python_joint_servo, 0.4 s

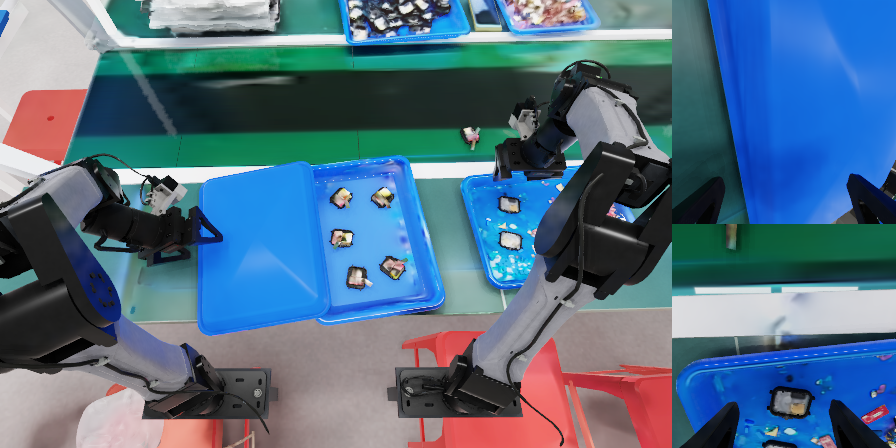R joints -22 119 98 -62 -2 -22, 400 -368 65, 12 0 -99, 0 -100 0, 68. L joints 28 100 61 -63 33 24, 255 252 50, 7 -57 -82, 12 -81 57, 91. Camera -5 1 704, 42 -1 -91, -1 -100 1
right.servo_j([-0.380, 2.079, 1.707, -1.074, -0.028, -0.382])
right.gripper.move(0.068)
left.servo_j([0.489, 1.754, 1.058, -1.106, 0.580, 0.412])
left.gripper.move(0.091)

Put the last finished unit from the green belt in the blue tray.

right.servo_j([-0.273, 2.286, 1.930, -0.783, -0.182, -0.480])
right.gripper.move(0.074)
left.gripper.move(0.092)
